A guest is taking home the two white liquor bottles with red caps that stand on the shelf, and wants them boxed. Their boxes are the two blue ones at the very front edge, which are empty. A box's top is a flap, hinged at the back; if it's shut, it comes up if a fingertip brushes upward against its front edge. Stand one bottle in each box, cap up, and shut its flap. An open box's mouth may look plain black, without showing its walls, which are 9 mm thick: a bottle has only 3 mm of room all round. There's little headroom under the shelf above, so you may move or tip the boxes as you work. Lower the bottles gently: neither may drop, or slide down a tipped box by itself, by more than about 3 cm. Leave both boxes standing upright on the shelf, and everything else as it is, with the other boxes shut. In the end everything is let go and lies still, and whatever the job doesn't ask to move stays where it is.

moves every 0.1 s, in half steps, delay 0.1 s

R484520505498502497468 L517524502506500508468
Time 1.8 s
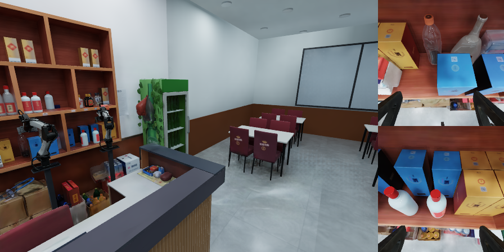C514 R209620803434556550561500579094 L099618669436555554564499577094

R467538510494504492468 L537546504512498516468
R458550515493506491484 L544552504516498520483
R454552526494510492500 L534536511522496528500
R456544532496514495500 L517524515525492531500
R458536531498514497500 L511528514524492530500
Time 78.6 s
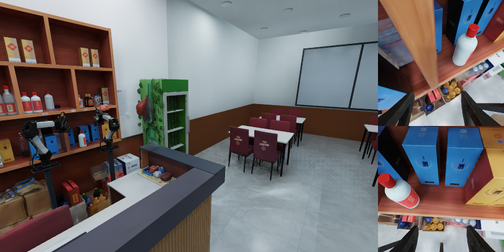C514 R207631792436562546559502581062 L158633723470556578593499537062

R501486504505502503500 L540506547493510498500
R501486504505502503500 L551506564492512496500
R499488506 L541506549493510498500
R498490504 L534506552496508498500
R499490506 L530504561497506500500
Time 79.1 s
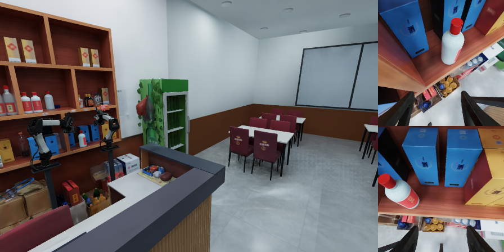C514 R207630792436562546559501581062 L166637734477562575596499530062

R499490506 L529504572497504500500
R499490506 L526508579
R498490504 L523506581500502500500
R499490506 L519502579
R499490506 L509500579503500500500
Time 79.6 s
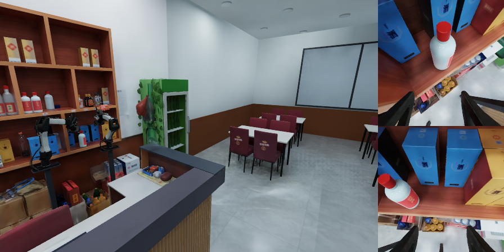C514 R207630792436562546559501581062 L171641749480565573596499528062

R499490506 L499502572
R498490504 L494500566503500500500
R499490506 L489498547
R499490506 L481496540
R499490506 L479496535
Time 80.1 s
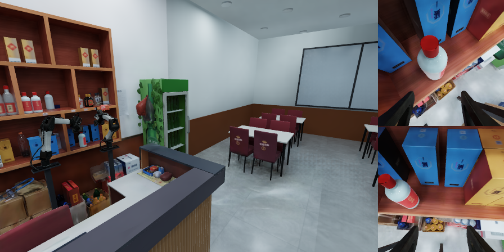C514 R207630792436562546559501581062 L172643760481566573596497527062

R499490506 L478498533501500504500
R499490506 L478500530
R499490506 L480500526499500506500
R498490504 L481500525499500506500
R499490506 L482502522499500506500
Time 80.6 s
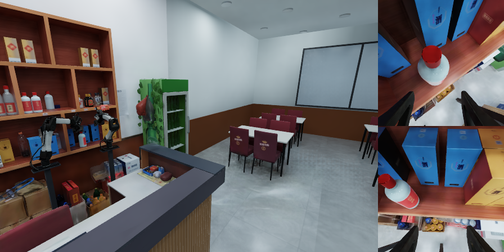C514 R207630792436562546559501581062 L170644765482566573596496528062

R499490506 L480506520498500507500
R499490506 L482506516498502507500
R498490504 L484502512498502507500
R498490504 L488500507498502507500
R498490504 L489498506499500508500
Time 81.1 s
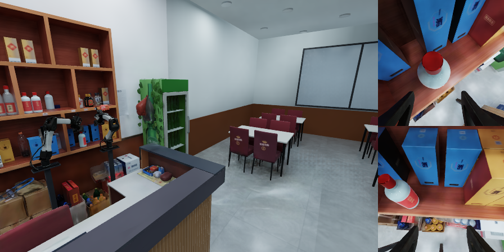C514 R207630792436562546559501580062 L168644767482566573596496527062

R498490504 L489500506499500508500
R498490504 L488502504499500508500
R498490504 L488502504499500508500
R499492506 L488502504498500507500
R498492504 L488502504498500507500
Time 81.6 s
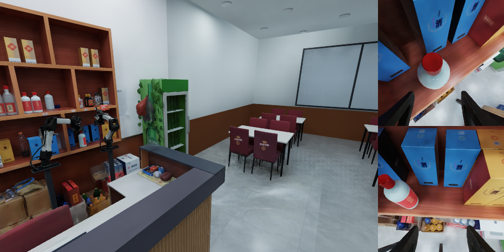C514 R207630792436561547560501580062 L168644767482566573596496527062

R498492504 L488502504498500507500
R497492502 L488502504498500507500
R498492504 L488502504498500507500
R497492502 L490502503498500507500
R497492502 L492504499498498507500
R497492502 L493502498
R498492504 L493502498
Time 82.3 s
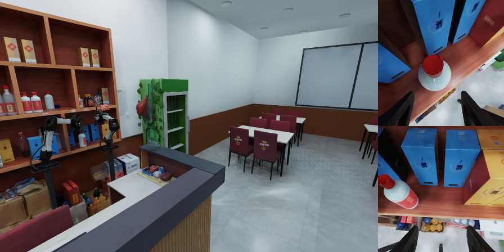C514 R207630792436561547560501580062 L168644768482566573596497526062

R498492504 L495502497
R498492504 L493502498
R498492504 L493502498
R497492502 L495502497
R497494502 L495502497
R497494502 L493502498
R498494504 L493502498
R498494504 L493502498
R497494502 L486510518497496502500
R497494502 L480516533494496502500
R497494502 L479520532494496502500
R497494502 L480524523491498502500
R496494501 L486520518491500502500
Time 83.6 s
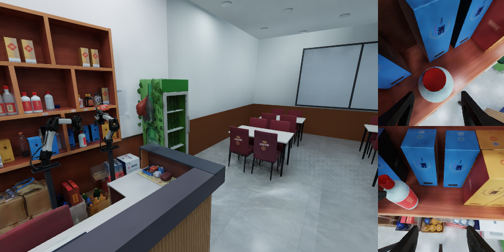C514 R208630792437561547560500580062 L165646774480566572596498528062

R497494502 L492514522494500502500
R498494504 L494514515
R497494502 L495518509493502501500
R497494502 L495516509493502501500
R497494502 L493514511
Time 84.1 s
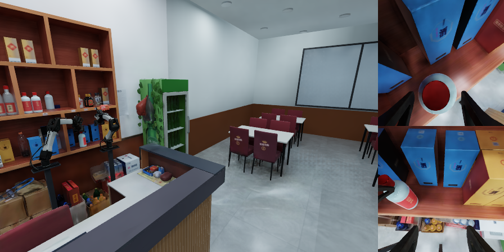C514 R208630792437561547560500580062 L164648778480568571596499528062

R497494502 L496514511
R496494501 L496516508494500499500
R497494502 L499514506
R498494504 L500512500
R497494502 L499510496
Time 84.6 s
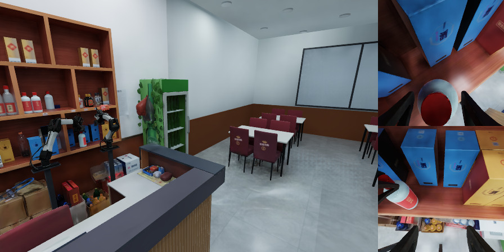C514 R208630792437561547560500580062 L163649781480568570596499528062

R496494501 L499508496
R497494502 L500506497
R498494504 L500506497
R497494502 L500506497
R496494501 L500508497
R496494501 L499508496
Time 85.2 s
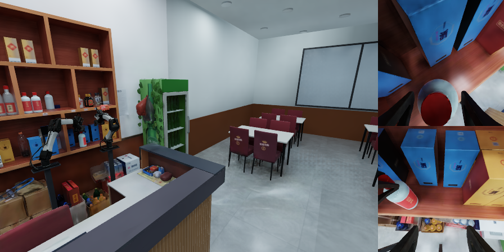C514 R208630792437561547560500580062 L163649781480568570596499528062

R497494502 L500508497
R497494502 L499510496
R497494502 L499508496
R497494502 L500510497
R497494502 L499506498497500500460
R497494502 L500502500500500500460
R497496502 L498498501500500500460
R497496502 L498496501501500502470
L497484505507498502470
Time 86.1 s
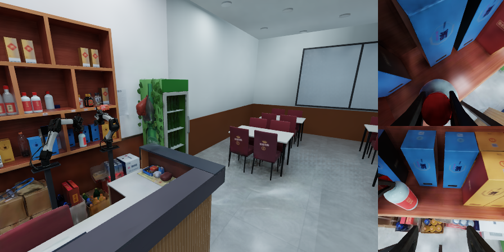C514 R207629793436560548560500580062 L163649781480568570596499528031

L493472511511496501470
L491470512512496503490
L491468512512496503490
L491468512512496503490
L491468512512496503490
L493468513512496503490
L491468512512496503490
L491468512512496503490
L491468512512496503490
L491468512512496503490
L491468512512496503490
L493468513512496503490
L491470512512496503490
L493470511512496503490
L493470511512496503490
L493470511512496503490
L493470511512496503490
L493470511512496503490
L493470511512496503490
L493472511511496501490
L496472511511496501490
L499472511511498501490
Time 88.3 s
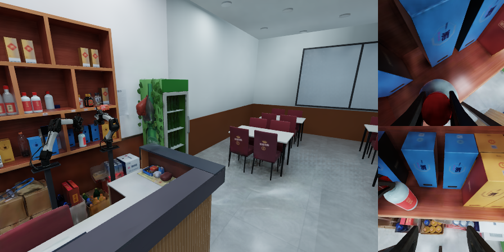C514 R207629793436560548560500580062 L162649781478568570596500529031

L499474511510500500490
L500474510510500500490
L501474512510500500490
L501474512510500500490
L501474512510500500490
L501474512510500500490
L500472510510500500490
L501474512510500500490
L502474509510500500490
L502474509509500498490
